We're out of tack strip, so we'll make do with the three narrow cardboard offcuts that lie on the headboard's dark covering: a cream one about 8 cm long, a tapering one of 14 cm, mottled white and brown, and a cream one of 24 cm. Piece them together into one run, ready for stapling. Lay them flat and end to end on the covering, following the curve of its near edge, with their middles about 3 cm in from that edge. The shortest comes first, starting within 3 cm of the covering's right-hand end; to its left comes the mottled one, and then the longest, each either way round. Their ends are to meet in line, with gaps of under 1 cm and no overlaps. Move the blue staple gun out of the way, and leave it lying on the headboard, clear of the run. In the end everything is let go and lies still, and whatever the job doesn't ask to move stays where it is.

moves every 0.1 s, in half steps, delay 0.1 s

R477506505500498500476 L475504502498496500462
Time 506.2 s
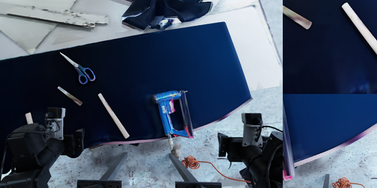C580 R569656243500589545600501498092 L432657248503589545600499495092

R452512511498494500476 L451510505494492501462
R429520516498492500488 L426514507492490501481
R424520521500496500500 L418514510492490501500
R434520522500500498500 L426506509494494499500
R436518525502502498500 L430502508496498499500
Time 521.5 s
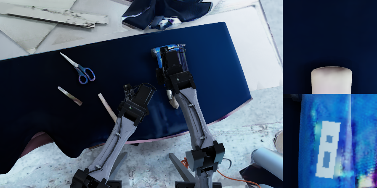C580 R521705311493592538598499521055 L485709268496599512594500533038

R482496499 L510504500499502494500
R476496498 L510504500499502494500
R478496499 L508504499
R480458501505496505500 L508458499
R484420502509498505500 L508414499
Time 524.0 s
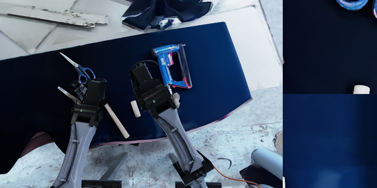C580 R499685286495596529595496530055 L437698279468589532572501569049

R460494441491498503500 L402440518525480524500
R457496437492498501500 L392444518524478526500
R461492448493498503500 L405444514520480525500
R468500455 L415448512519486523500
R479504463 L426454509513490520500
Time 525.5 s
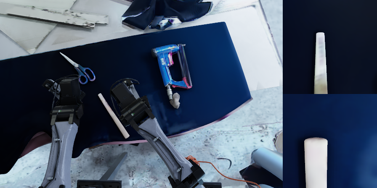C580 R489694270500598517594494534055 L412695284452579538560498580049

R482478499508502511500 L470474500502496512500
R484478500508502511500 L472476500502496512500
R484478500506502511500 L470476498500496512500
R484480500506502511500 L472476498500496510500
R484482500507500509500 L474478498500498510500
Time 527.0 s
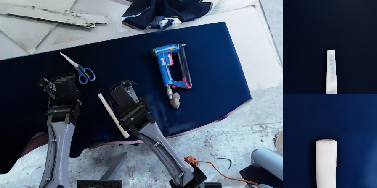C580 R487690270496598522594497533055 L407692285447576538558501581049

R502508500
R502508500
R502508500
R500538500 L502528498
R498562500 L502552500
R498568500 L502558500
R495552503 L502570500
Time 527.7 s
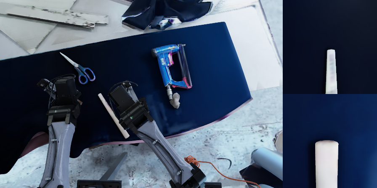C580 R487696269498598519594496533055 L407694284447576537558501581049

R490536511507502505500 L501566506
R491532509507502505500 L501566508
R493524507507502505500 L501564506500498500500
R493516505507502505500 L501556504
R495512503507502505500 L502550502
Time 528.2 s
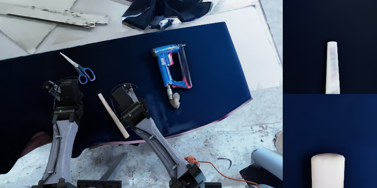C580 R486706270498598518594496533055 L407701284447576537559501581049

R498508502507502505500 L502546500
R498506502505500505500 L502546500
R498496502505500505500 L502542498
R498502500506500503500 L502544498
R502508498 L503544496
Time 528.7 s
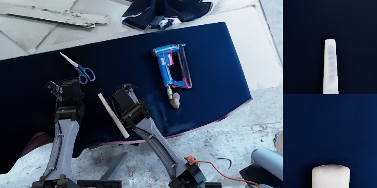C580 R486709270497598520594496533055 L407704285447576538559501581049

R503508496 L503542496
R503506496 L503538496
R503506496 L503534496
R503506496 L503532496
R503506496 L503532494
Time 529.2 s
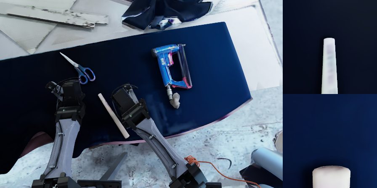C580 R485709270496598520594497533055 L407706285447576538559500581049

R503506496 L503532494
R503506496 L503528494
R503506496 L502514498
R503506496 L502510498
R503506496 L503510496
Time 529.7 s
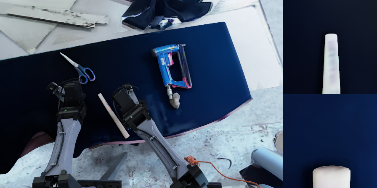C580 R485709270495597522594497533055 L407708285446576538558500582049

R503506496 L501508494
R503506496 L501508494
R503506496 L503508494
R503506496 L503508494
R503506496 L503508494
R503506496 L503508494
R503506496 L503508494
R503506496 L501508494
R503504496498500498460 L503508494496500497460
R503504496498500498460 L503508494496500497460
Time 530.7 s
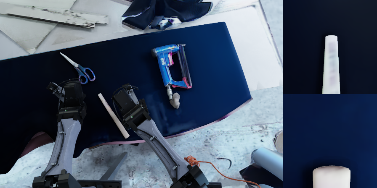C580 R485709270494597522594498533045 L407709285446575538557500582040

R510504500499502496465 L503508494498502498471
R512504500499502496477 L507508497499502496485
R512504502499502496477 L505508497499502496485
R510504500499502496477 L507506497499502496485
R508460499 L507462497
R508416499 L507418497
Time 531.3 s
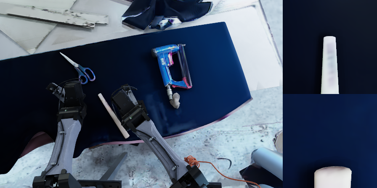C580 R484709270494597522594498534024 L406709285445575537557501582016

R534382503500512498490 L529392496501512496490
R555364510504522501490 L553368500506522499490
R584392507504530501490 L568370504514530500490
R598412505504534501490 L573370511520538503490
R597420502508534503490 L569378514522538503490
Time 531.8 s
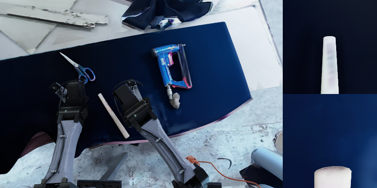C580 R492695271499598520597496524024 L414703281451580534564506577016

R565426500510524503490 L545398513520528503490
R563430501511522506490 L547414509518530503490
R568436504513524506490 L554420506518532503490
R582438504514528504490 L566418504520538501490
R568438508516524504490 L553416508522530501490
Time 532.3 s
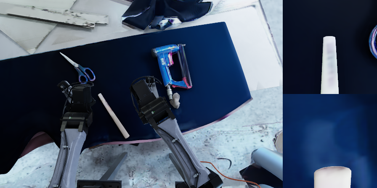C580 R507691271504598519600494508024 L424697280458580543576505564016

R567438510518524505490 L553416510522530501490
R570444506516526504490 L557418513524532502490
R582446508516528504490 L570418508522538501490
R565446512516522504490 L553418512524530500490
R567446512518524505490 L554414514527530498490
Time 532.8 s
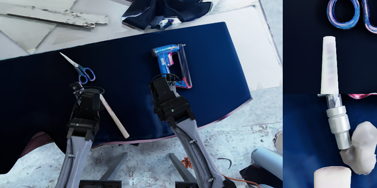C580 R524688273509598519599493488024 L437695279469581549588505547016

R569448510518524505490 L557418513527532498490
R582450508518528503490 L571418511527538498490
R563448511520522503490 L558418517529530498490
R565448514520524503490 L558414519529530496490
R569452514520524503490 L562414519529532496490
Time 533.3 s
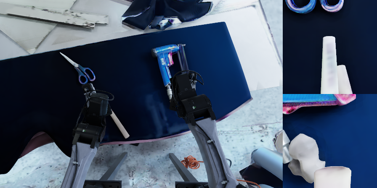C580 R537687273513598518596492474024 L445694276477582552594505534016

R580454516520528501490 L574414517531538495490
R567454514520524501490 L560414517531532495490
R566454518520524499490 L562414517531532493490
R568454518522524499490 L566412518531532493490
R580456518522528499490 L579412516531538493490
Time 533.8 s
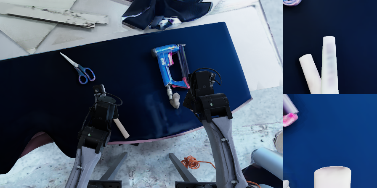C580 R551686274517597516591491459024 L456693275488582555599504516015

R566456518522522499490 L564414518531530493490
R568456520523522497490 L562414517532530491490
R569458525523524497490 L566414518532532491490
R583462527523528497490 L581412514532538489490
R567462526523524497490 L566410518532532489490
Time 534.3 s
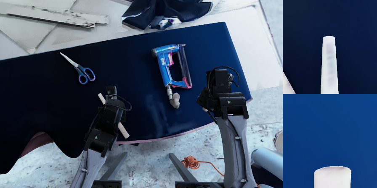C580 R565687273520597513583490446024 L466693274497582556600503501015

R568466530523524495490 L566410516532532489490
R572472535523524495490 L570410517532534489490
R585478537523528493490 L585408515532540487490
R571478537521522493490 L570408519530532486490
R573482539519524493490 L572408521530532486490
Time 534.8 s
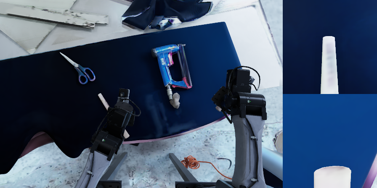C580 R579687273523597512573490432024 L476693271508583556598502483015

R575486542521524493490 L578408522531534484490
R587490543522528491490 L592406522533540485490
R573484539522524491490 L577406526533532485490
R565494540520516491490 L587406529533536483490
R559504541521508493490 L601408527531542482490
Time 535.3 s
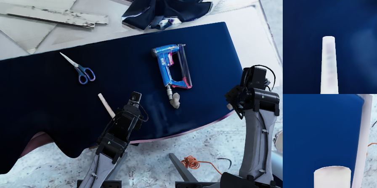C580 R593692273527596507560489421024 L486693268520583553594500465015

R548502542521504493490 L597410529531540482490
R545508535517502494490 L608410524529544480490
R538508532515500494490 L610408523529546480490
R527502532513498496490 L602406523529542480490
R522496530513496496490 L608408520529544480490
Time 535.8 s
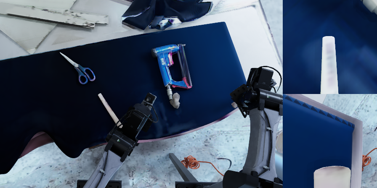C580 R599697275528595509557491418024 L501693267533582546584497445015

R516488531513496496490 L613410517530548478490
R514484528513496496490 L602412519530542478490
R512484526513496496490 L607414514528546478490
R510484526513496496490 L613412513528548478490
R509484524510498498490 L605410516528544478490
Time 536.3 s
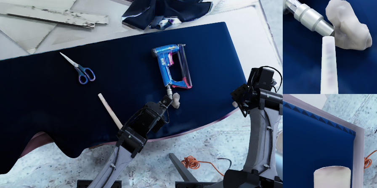C580 R600697276529595511558492419024 L513693266544581538571495430015

R506486517509498497490 L608416508526546478490
R504488513506500499490 L606420506524546477490
R502488510 L600420507522544477490
R503490509 L592426504521532479490
R501492504 L579430500521522481490
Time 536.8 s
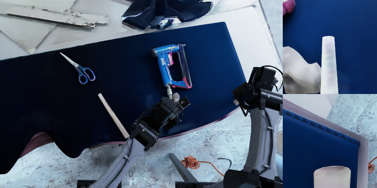C580 R601696278530594514558494419024 L529693266554579528554493416015

L573432501521516483490
L568428508521512481490
L560424517521508481490
L554422520521506481490
L551422522521504479490
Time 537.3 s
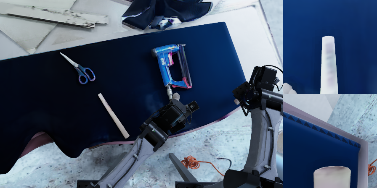C580 R601695279531594515558494419024 L536696262556579524548493413015

L552422520521504481490
L552424520521502481490
L551422522521502479490
L543422525521500481490
L538418528523500479490
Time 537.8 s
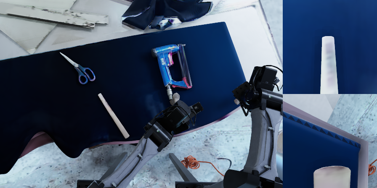C580 R601695279530594515558494419024 L540697261556580522546492412015

L536416532523500479490
L534416529523500479490
L534416529523500479490
L534416529523500479490
L532422527521500481490
L523440520516500486490
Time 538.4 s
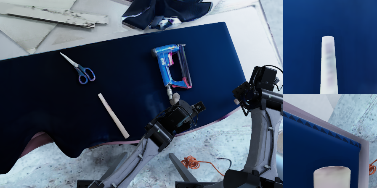C580 R601695279530594515558495419024 L542693263559577525546494411015

L511462510511500492490
L502480502505500497490
L498488500
L496490497
L496490497
